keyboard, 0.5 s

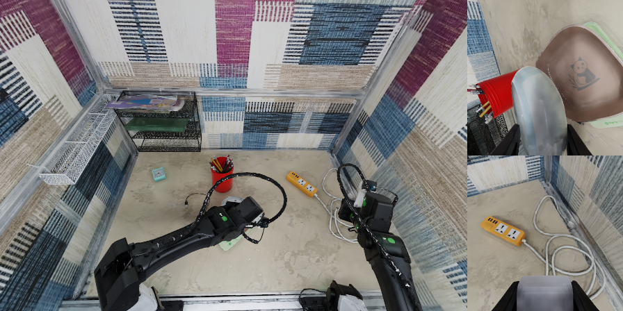R 438 647 361, 29 57 77, 94 0 -35, 49. L 23 702 353, 7 76 65, -12 65 -75, 43. Camera 872, 2 74 67, 100 -2 0

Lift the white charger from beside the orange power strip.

R> d8 r6 s10 i1 x42 L> x7
